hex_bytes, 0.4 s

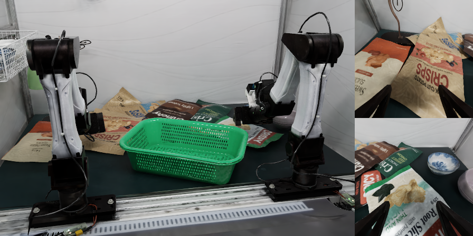R 266 430 1124, -17 48 86, 98 2 19, 88. L -324 423 1016, -18 46 87, 97 -8 24, 88. Camera 507, 0 36 93, 100 0 0

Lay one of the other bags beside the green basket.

84A6518498A97608944BF8646E093780F7EA7F55CF
